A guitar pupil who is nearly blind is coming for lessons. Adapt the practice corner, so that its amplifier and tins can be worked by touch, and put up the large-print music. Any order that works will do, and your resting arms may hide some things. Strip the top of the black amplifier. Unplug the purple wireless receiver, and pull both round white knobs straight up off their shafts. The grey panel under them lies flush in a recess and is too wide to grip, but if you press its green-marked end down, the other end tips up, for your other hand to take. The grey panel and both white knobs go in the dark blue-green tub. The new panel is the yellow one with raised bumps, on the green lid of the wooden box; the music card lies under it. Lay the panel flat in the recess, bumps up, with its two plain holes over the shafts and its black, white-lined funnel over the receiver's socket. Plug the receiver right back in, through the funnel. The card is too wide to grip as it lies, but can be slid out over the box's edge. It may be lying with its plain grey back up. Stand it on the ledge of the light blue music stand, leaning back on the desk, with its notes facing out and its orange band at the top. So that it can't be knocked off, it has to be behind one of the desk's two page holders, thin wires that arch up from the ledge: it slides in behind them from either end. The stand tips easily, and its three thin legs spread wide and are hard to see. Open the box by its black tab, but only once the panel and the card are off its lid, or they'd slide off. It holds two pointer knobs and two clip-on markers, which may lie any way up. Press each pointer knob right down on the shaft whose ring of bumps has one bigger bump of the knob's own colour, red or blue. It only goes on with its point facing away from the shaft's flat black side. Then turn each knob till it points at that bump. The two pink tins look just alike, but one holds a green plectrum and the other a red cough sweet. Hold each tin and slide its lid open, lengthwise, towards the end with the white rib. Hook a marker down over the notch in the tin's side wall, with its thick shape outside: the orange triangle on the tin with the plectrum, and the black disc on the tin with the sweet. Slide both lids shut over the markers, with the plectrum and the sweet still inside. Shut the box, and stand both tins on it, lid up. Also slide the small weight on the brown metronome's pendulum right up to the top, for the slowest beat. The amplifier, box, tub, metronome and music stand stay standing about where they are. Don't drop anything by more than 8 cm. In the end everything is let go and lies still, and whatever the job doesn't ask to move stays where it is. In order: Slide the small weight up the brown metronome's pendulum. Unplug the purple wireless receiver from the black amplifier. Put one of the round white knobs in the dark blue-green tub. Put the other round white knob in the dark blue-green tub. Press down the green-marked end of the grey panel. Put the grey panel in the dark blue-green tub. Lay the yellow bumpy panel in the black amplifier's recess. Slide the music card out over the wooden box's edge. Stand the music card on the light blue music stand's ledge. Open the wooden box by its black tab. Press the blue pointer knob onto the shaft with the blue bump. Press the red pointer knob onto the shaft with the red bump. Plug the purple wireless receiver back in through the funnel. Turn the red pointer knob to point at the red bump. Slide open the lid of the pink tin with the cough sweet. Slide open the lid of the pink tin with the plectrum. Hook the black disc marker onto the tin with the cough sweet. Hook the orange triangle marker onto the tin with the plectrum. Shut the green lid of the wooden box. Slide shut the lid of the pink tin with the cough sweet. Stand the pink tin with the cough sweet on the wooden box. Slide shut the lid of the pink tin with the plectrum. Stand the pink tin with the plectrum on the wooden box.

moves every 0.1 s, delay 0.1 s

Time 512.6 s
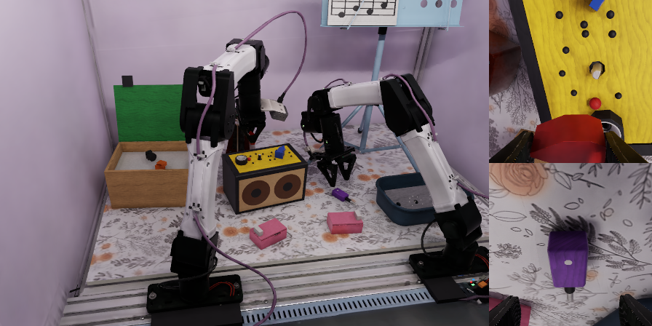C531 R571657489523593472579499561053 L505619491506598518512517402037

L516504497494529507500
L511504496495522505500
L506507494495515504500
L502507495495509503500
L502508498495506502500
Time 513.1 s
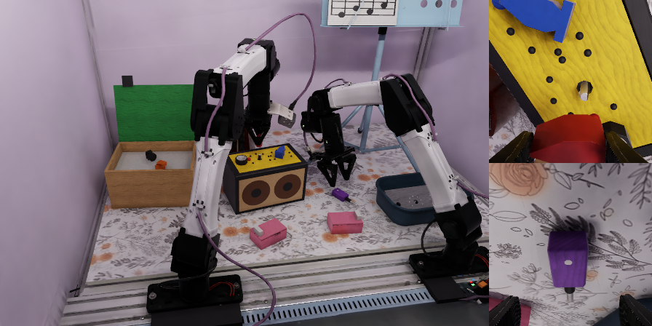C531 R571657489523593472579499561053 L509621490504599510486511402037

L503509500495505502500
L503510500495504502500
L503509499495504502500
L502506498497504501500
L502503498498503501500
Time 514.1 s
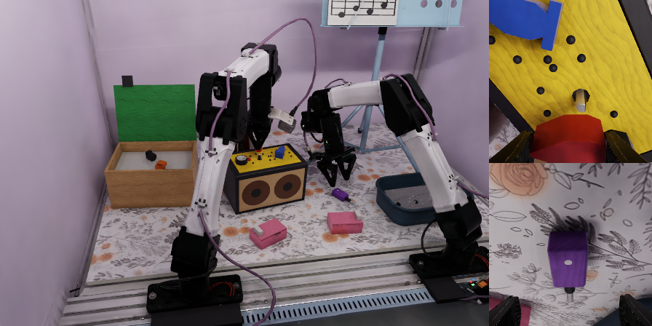C531 R571657489523593472579499561053 L510625491501600504481504402037

hold
hold
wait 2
L500503500499500500500
L500505499498500501500
L500507498497500501500
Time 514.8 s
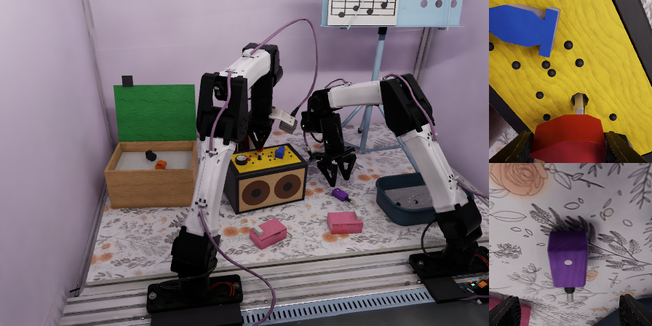C531 R571657489523593472579499561053 L510625491501600503480503402037

L500509498496499501500
L501506498497499501500
L501503498
hold
L500499498
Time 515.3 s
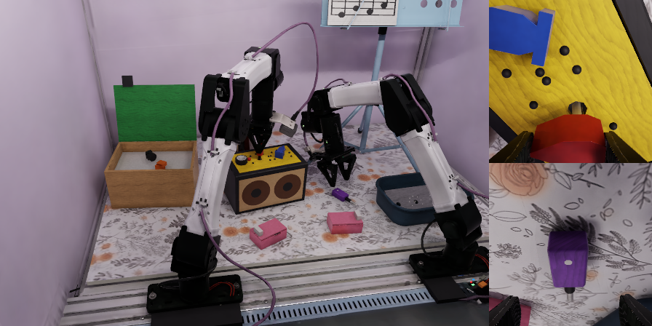C531 R571657489523593472579499561053 L511628490500600500479499402037

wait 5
L500500499
L500502499499499500500
L500504500
L500505500498500500500
L500506499
L500506498
L499506497
L499506495
L499506495
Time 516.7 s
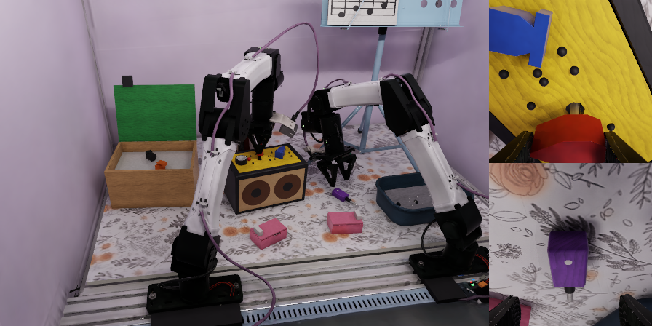C531 R571657489523593472579499561053 L510628490499600498480498402037

L500503496
L501502497
L501502499499500500500
L501504499
L501507500500500499500
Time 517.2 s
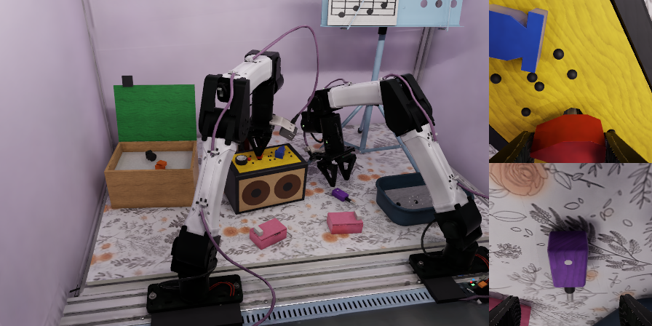C531 R571657489523593472579499561053 L510630490499600498480498402037

L501510500
L501512500501499499500
L501510500
L501508500
L501512500
L501513500
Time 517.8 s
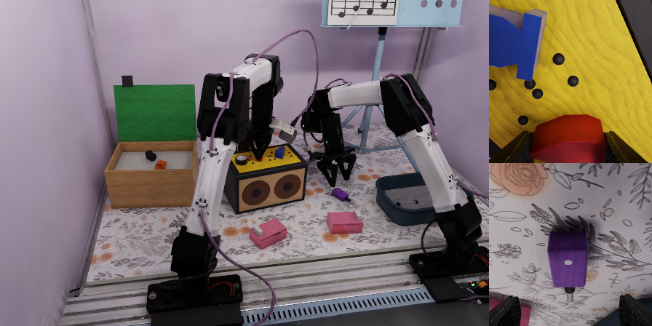C531 R571657489523593472579499561053 L510632490499600499480499402037

L501513499
L501513499
L500510498
L500507498
L500506498
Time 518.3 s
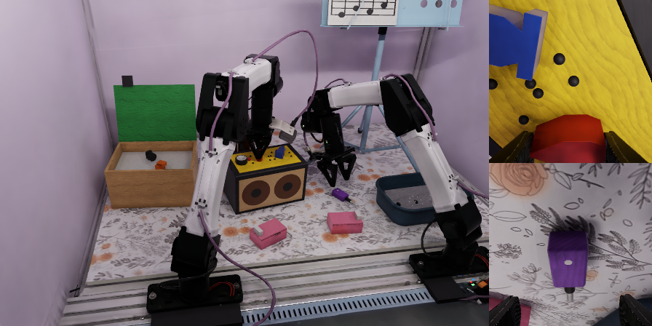C531 R571657489523593472579499561053 L510632490500600500481500402037

L501503499
L501500500
hold
hold
hold
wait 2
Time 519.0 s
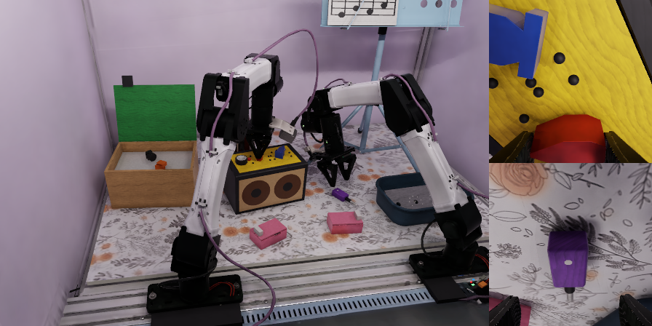C531 R571657489523593472579499561053 L510632490499600500481500402037

hold
hold
hold
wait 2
L500502500500492499500
L500504500500484499500
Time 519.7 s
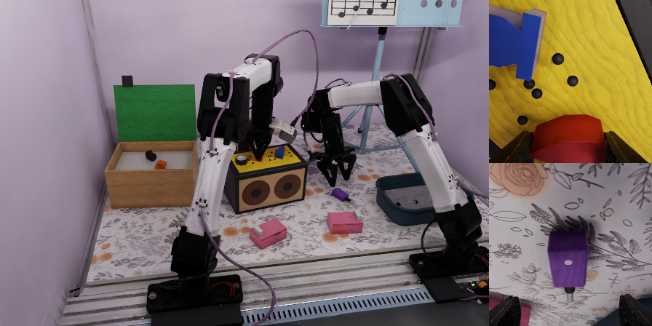C531 R571657489523593472579499561053 L510632490499600499481499402037

L500504500500478499500
L499504500500474499500
L499504499500472499500
L499504499500471499500
L499504498500470499500
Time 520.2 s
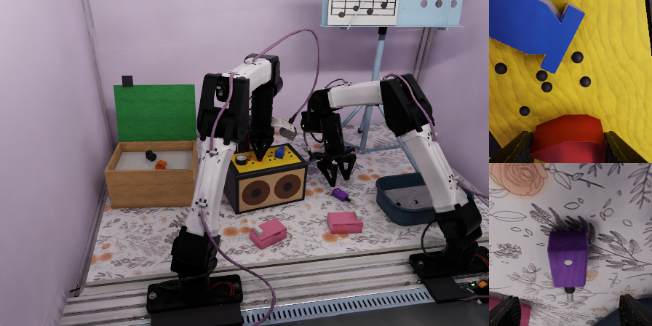C531 R571657489523593472579499561053 L510632490499600499506499400037

L499504498499470499500
L499504498499470499500
L499504498500470499500
L500504498500470499500
L499504497500469499500
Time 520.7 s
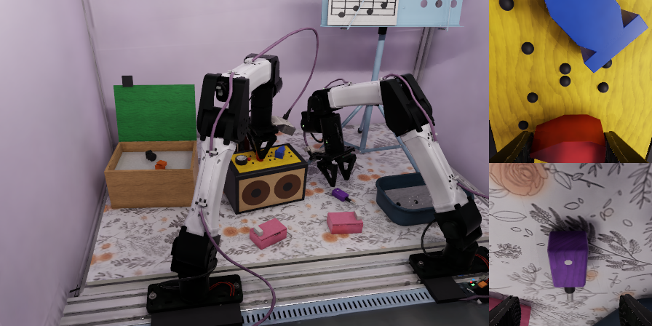C531 R571657489523593472579499561053 L510632489499600499538499408037

L500504497500469499500
L500504497500469499500
L500504497500470499500
L500504497500470499500
L500504497500470499500
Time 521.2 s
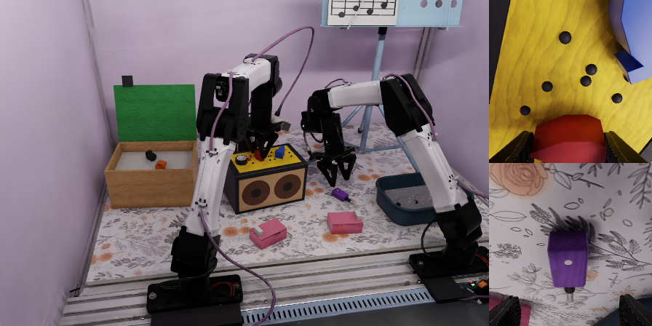C531 R571657489523593472579499561053 L510632489499600499568500427037

L500504497500470499500
L500504497500470499500
L500504497500470498500
L500504497500470498500
L501504497500470498500
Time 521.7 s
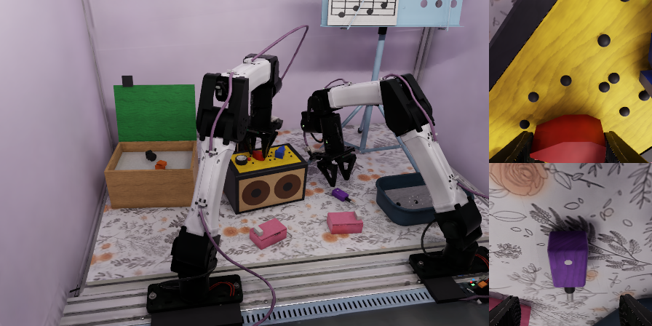C531 R571657489523593472579499561053 L509632489498600499588501453037

L501504497500470498500
L501504497500470498500
L501504497500470498500
L501504498500469498500
L501505498500470498500
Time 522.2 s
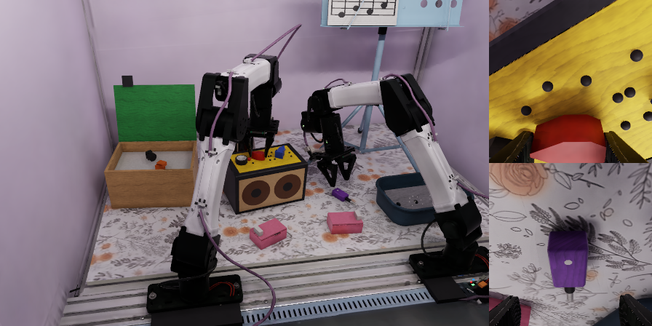C531 R571657489523593472579499561053 L510632488498600499599501486037

L501505498500470498500
L501511498500478499500
L501515498500485499500
L501517498500492499500
L501516498499495499500
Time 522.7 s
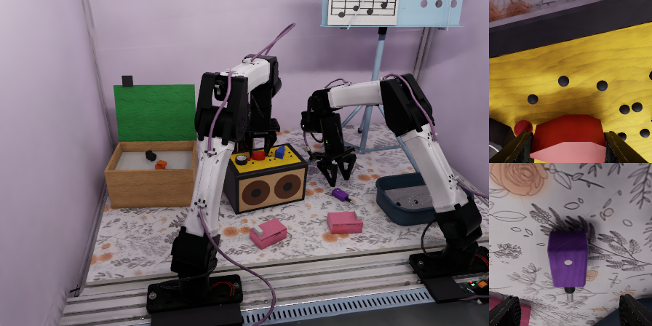C531 R571657489523593472579499561053 L510632488499600500599501513037

L501516498498498499500
L501512498
L501508498
L501504499
L501501498
hold
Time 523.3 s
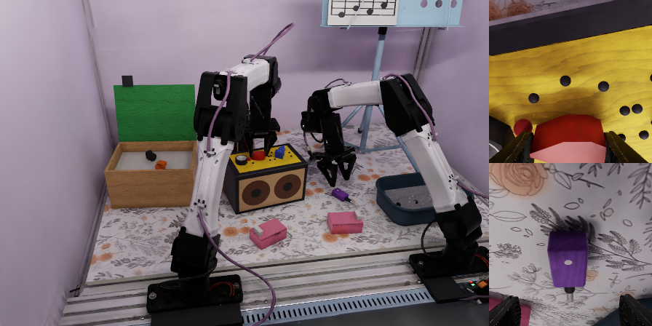C531 R571657489523593472579499561053 L510632488499600501599501515037

hold
hold
hold
hold
hold
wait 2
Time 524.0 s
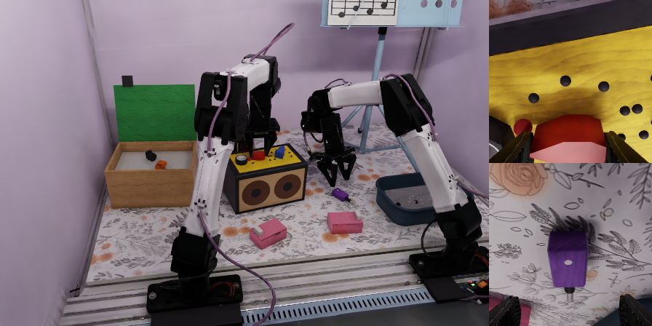C531 R571657489523593472579499561053 L510632488500600500599500515037

hold
R501508498 L501501500500500500514
R502515495 L501501500500500500510
R504521494 L501500500500500500507
R503522495 L498499501
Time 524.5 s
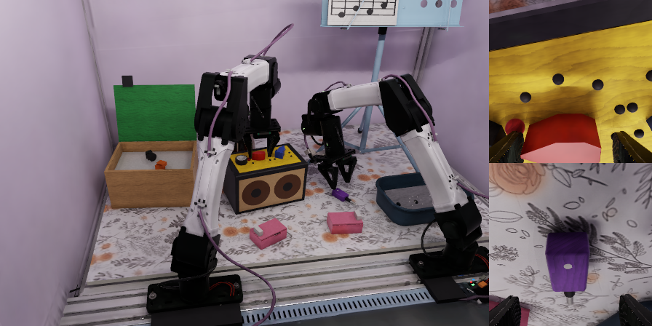C531 R572660488524592470579499561053 L511633488502600498599498516048

R501521498503500502500 L496487502504500502500
R500521499503500503500 L496476502505500501500
R499513502504501503500 L490469497508502497525
R497506504504501503500 L484465491510505493525
R496500505504500503500 L476469483512508489516
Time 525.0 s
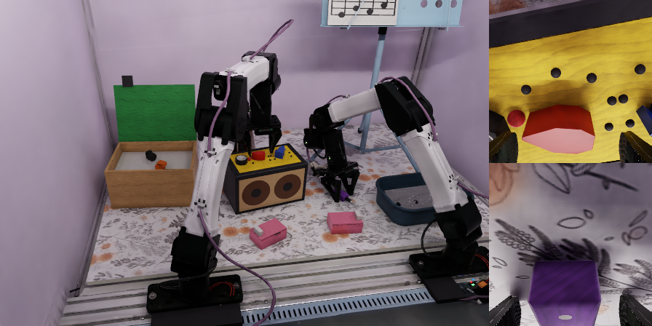C531 R574668485525592469579499561053 L511630487503600499599497515063

R496499504503500502500 L471471481515510486500
R498499503 L470476484519512485500
R499499502 L473481487521514485500
R499499502 L477485489524516486500
R499499501 L478486490525517488500
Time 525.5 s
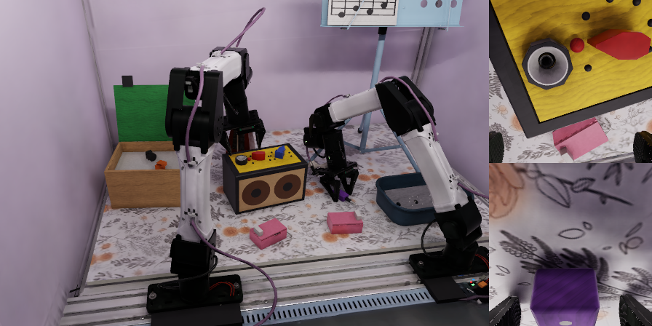C531 R574668486523593471579499561053 L499622475519598510598480507071

L478486491527517490500
L479485492528517492500
L479486493529517494500
L479486492530517496500
L479486492530517499500
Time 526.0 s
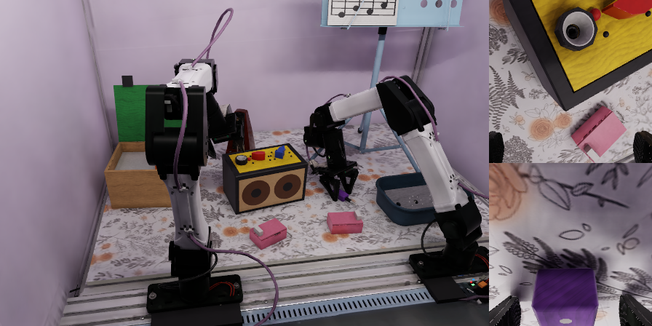C531 R573668486523593472579499561053 L488619467533590530595470489071

L480486492530516501500
L481487492530516503500
L481488492530516505500
L488491497524513504500
L490490498522512506500
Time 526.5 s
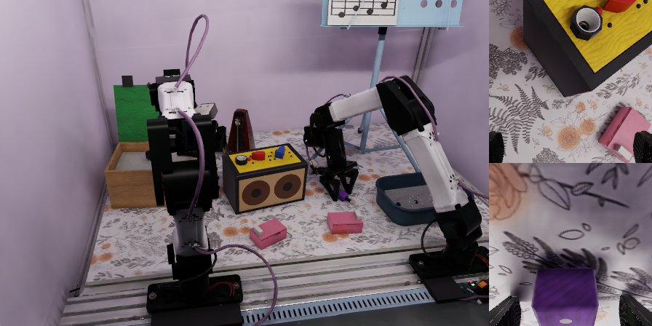C531 R573668486523593472579499561053 L479616460537578550592476470071

L491492499520512506500
L489493497519510506500
L490494499516508505500
L494494500515508505500
L495495500514508505500
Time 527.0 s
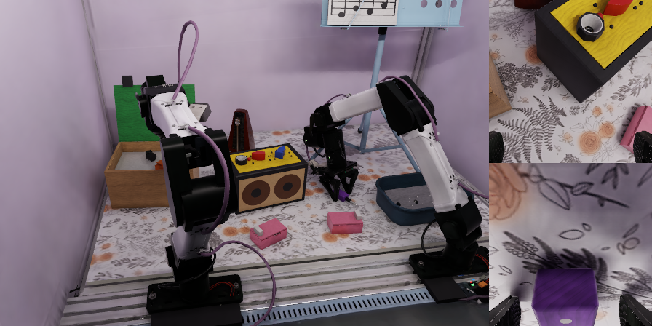C531 R573668486523593472579499561053 L475614457538571559591485460072

L494496499514506505500
L493495499514506505500
L494495499514506505500
L493496500513506505500
L496497501510505504500
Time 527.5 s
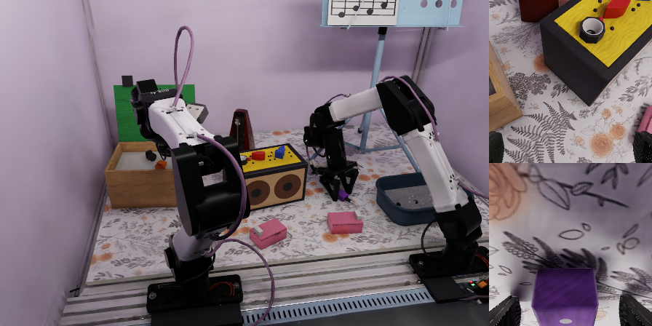C531 R573668486523593472579499561053 L473613455537566565589493456072

L498498502508505504500
L500498503507504503500
L500499503506503502500
L499499503505503502500
L499499503505502502500
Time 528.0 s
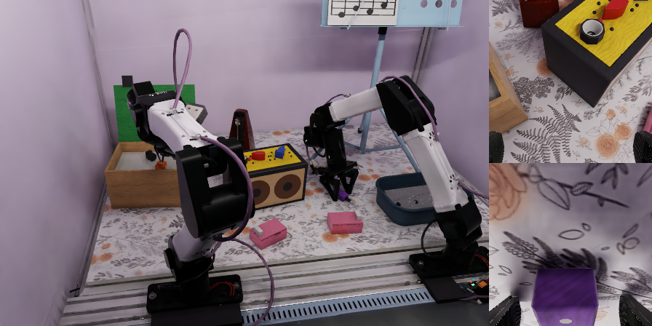C531 R573668486523593472579499561053 L472612454538564566588496453072

L499499503505502502500
L499499503504501501500
L499499502
L499499502
hold
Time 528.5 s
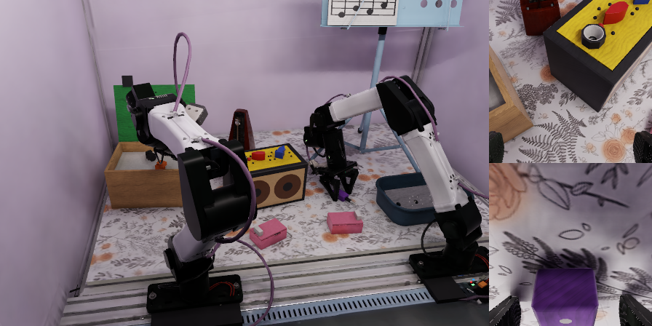C531 R573668486523593472579499561053 L472612455538562569587500452072

hold
hold
hold
R500500500500500500462
R500500500500500500462
